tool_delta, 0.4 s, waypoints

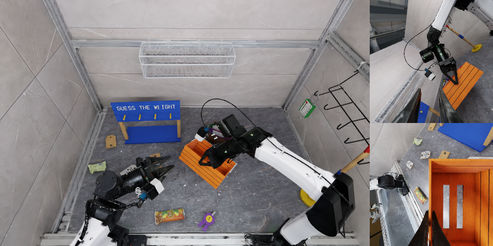R 73 677 371, -67 74 1, 53 47 70, 3. L -48 565 305, 90 -17 41, 36 81 -46, 30. Camera 891, 1 77 64, 100 -1 0

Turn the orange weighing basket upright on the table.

R458520511489487456497 L500500500500500500499
